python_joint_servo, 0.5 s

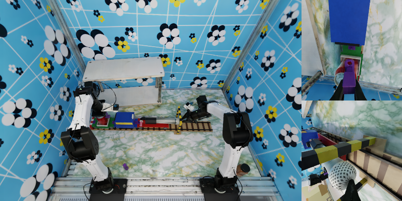R joints 5 116 79 -46 -49 9, 376 -141 77, 1 76 -65, -1 -65 -76, 0. L joints 12 102 99 -77 9 100, 361 354 190, 19 -11 -98, -98 -3 -19, 17. Camera -115 62 894, 64 1 -77, 0 -100 -1
right.servo_j([0.088, 2.026, 1.376, -0.801, -0.860, 0.159])
right.gripper.move(0.000)
left.servo_j([0.207, 1.777, 1.729, -1.350, 0.150, 1.742])
left.gripper.move(0.017)

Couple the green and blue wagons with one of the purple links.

left.servo_j([0.180, 1.863, 1.768, -1.325, 0.150, 1.789])
left.gripper.move(0.003)
